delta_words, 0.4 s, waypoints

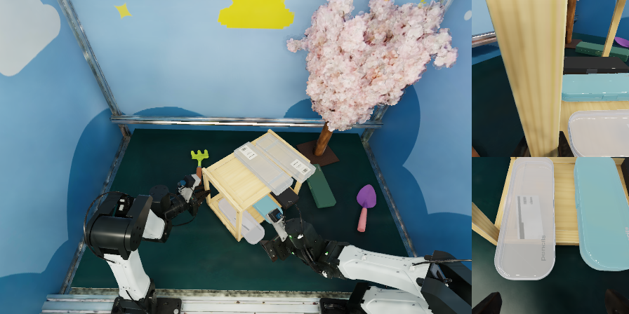R 134 810 345, -48 67 57, 76 -1 65, 90. L -95 772 492, 77 16 62, 63 -1 -78, 18. Camera 877, 1 77 64, 100 -1 0

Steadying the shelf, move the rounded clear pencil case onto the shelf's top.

R left 21 down 2 near 25 tipaway 2 tipleft 2 open 1 L right 0 close 18
